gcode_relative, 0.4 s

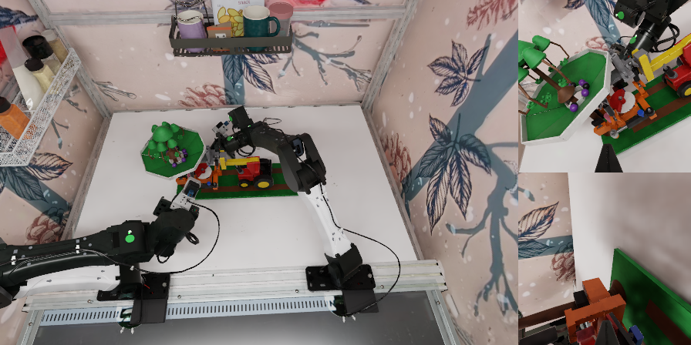R 431 110 80, -11 89 -45, 7 -45 -89, 0. L 204 138 213, 95 -11 -29, -25 -84 -48, 0. Camera -193 -48 893, 55 -3 -83, -4 -100 0

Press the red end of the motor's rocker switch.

T1 G91 G1 X-0.3 Y0.1 Z-0.4 A-0.1 B0.1 C-0.1 S0.3
